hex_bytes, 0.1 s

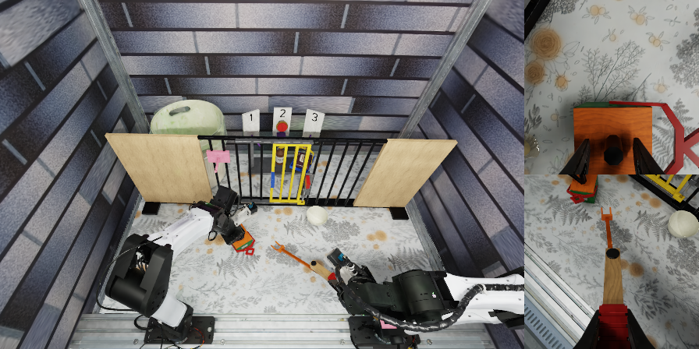R 203 696 215, -40 77 50, 75 -5 66, 23. L -76 825 416, 32 92 22, 55 0 -83, 39. Camera 886, 1 77 64, 100 -1 0

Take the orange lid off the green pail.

800800800800800800FFF8087F87F97F27F87FCFFF
